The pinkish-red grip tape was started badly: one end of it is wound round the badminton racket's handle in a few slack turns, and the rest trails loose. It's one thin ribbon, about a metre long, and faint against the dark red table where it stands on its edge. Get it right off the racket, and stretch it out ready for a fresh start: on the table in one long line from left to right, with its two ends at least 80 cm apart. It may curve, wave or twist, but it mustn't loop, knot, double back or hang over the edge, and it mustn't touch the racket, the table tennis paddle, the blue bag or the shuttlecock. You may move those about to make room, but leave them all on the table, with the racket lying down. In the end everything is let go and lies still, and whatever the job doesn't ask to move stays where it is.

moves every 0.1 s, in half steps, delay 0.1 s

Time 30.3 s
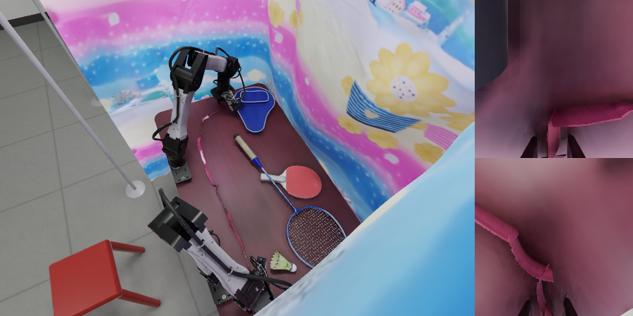C558 R516737262518598501595483476022 L479737478488599511424498435022

R514472491496500495500 L501472514507498499500
R519454490493500492500 L502454517508498498500
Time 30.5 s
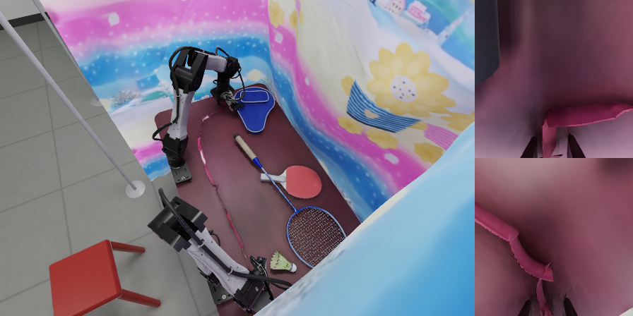C558 R516736262518598500595482476022 L479737478488599511424498435022

R524442488493500492500 L503434520510498494500
R534422500493494492500 L503402524513494489500
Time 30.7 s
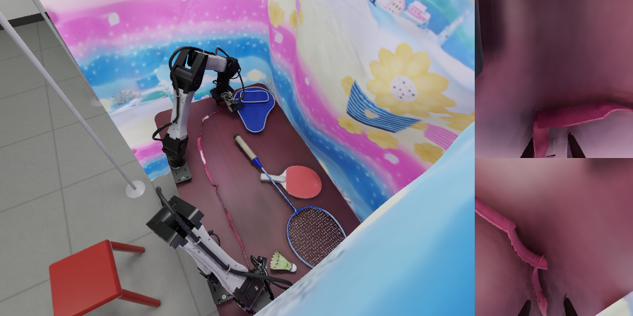C558 R517733261519598499595481476022 L478736476486599508424495435022

R543406514493490492500 L501372528517490482500
R548386530494490494500 L497346519514484473500
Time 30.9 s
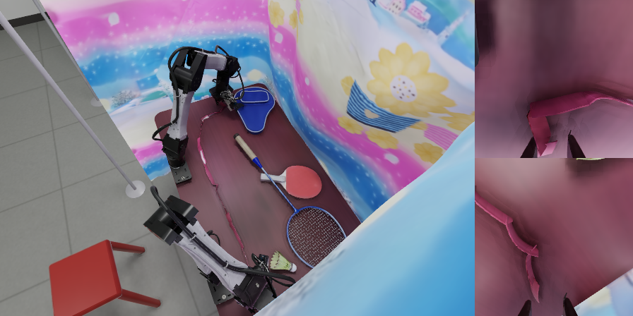C558 R519727262520598500596480479022 L477732475485599506424493435022

R546376540494494499500 L492336507509478466500
R538376543495504504500 L492340489500474462500
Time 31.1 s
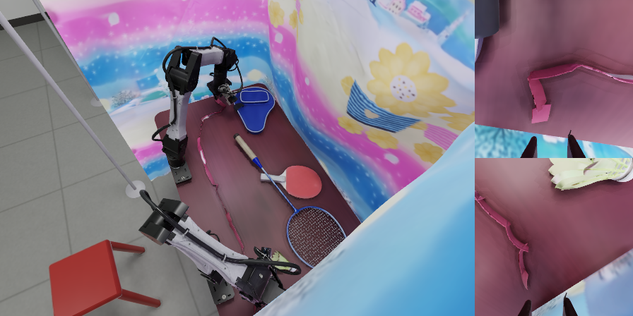C558 R522717266521598501597480486022 L475722475488599506427495432022

R529382543496512507500 L496348478495474459500
R508414532497520514500 L505378469490476463500
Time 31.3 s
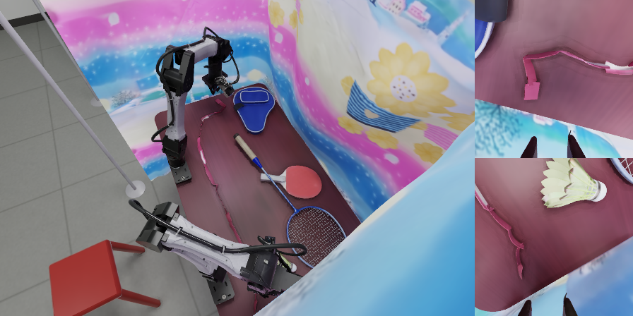C558 R525704273517598502598483489022 L472709471495600499432496427022

R494440520496526516500 L510404464488480467500
R486472506496526516500 L516434470492486473500
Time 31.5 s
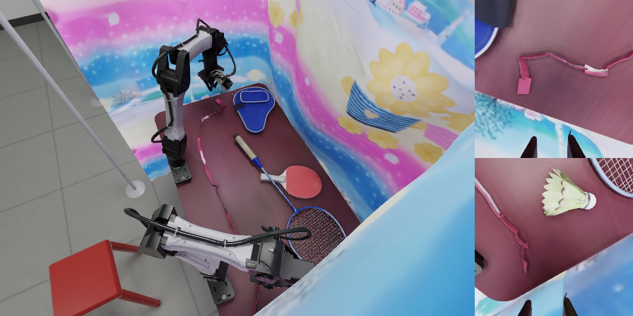C558 R524700275514599502598487486022 L471704468499600494435495424022

R486488497496522512500 L517452482495488479500
R494494494495514504500 L515460497502492483500
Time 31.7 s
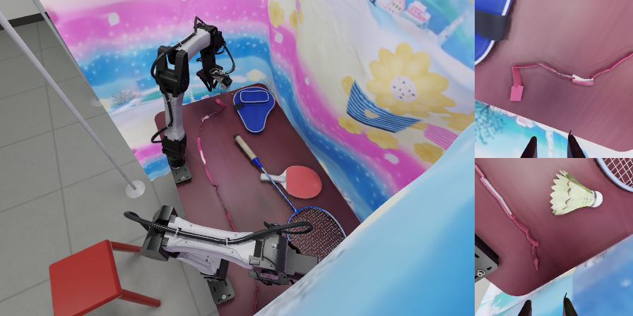C558 R522698276508600502598492479022 L471701463503599487437492423022

R501494494495508502500 L514462507508492484500
R503494495496506500500 L512466511511494488500
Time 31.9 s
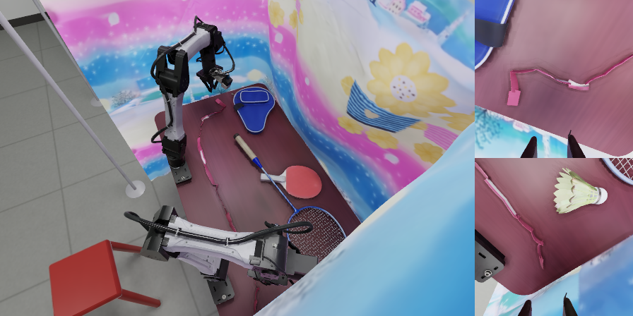C558 R522698276508600501597493477022 L472701463505599486437492423022

R503494495 L510466512511494488500
R505494496 L507466513510494490500
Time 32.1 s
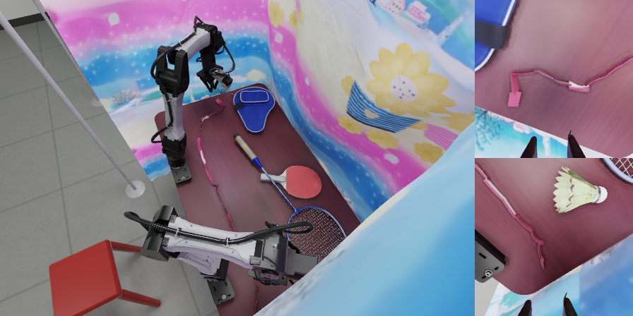C558 R522698276507600501597493476022 L472701463505599485438492422022

R503494495 L507466513510496490500
R503496495 L506470510510496490500
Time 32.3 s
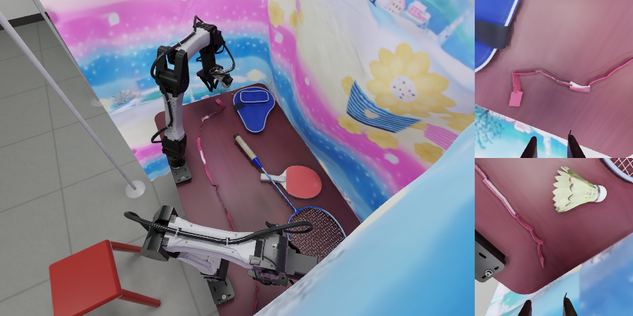C558 R522697275508600500597492476022 L472699463507599487438494422022

R502498496 L504478505508498493500
L503490504
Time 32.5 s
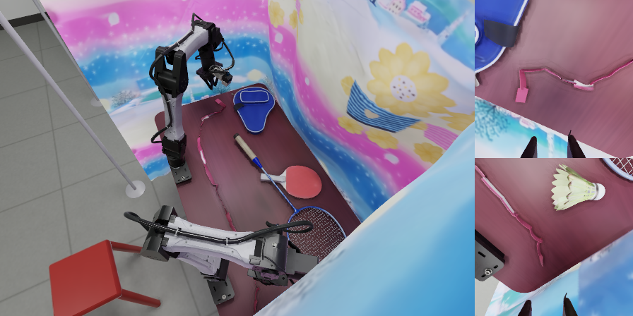C558 R522697275508600500597492475022 L472697464509599489439497421022

hold
hold
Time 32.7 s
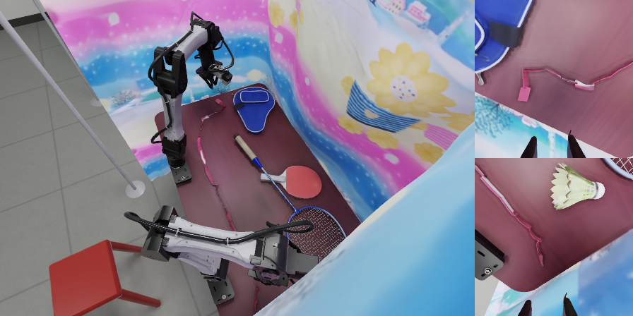C558 R522697275508600499597492475022 L473696463510599490439498421022

hold
hold
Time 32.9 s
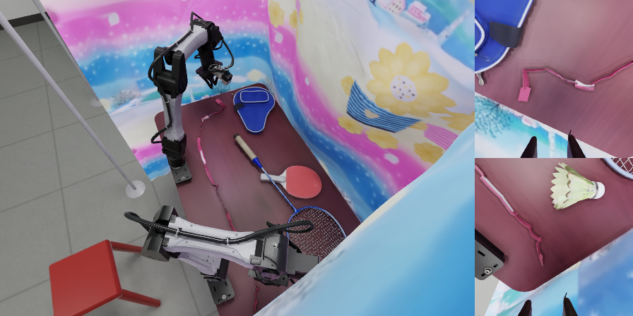C558 R522697275508600499597492475022 L473696463510599490439498421022

hold
hold
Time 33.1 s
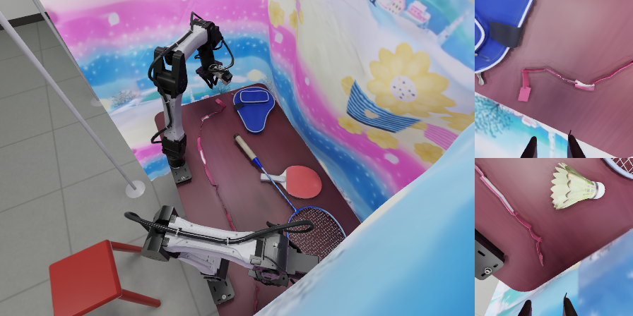C558 R522697275508600499597492475022 L473696464510599490439499421022

hold
hold
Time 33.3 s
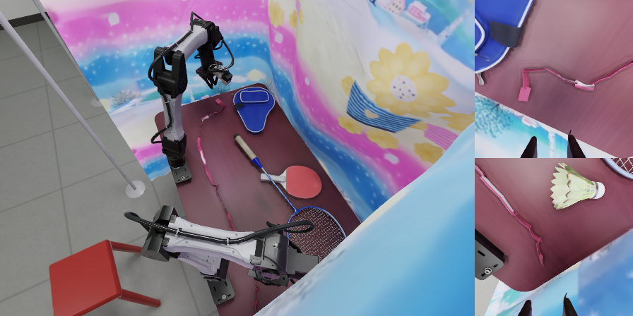C558 R522697275508600499597492475022 L473696464510599490439499421022

hold
hold
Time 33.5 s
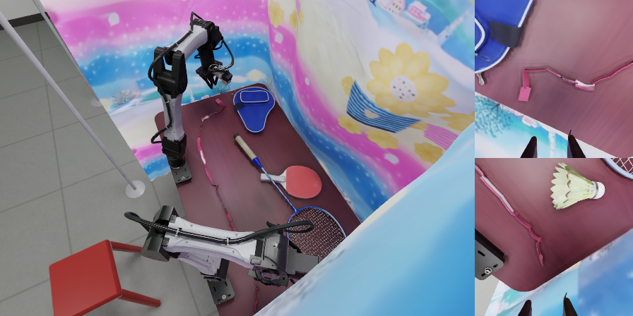C558 R522697275508600499597492475022 L473696464510599490439499421022

hold
hold
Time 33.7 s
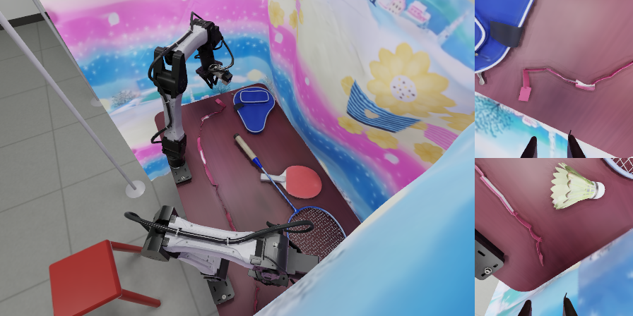C558 R522697275508600499597492475022 L473696464510599491439499421022

hold
hold
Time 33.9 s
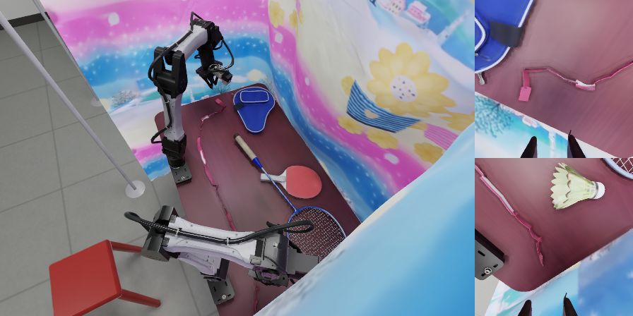C558 R522697275508600499597492475022 L473696464510599491439499421022

done
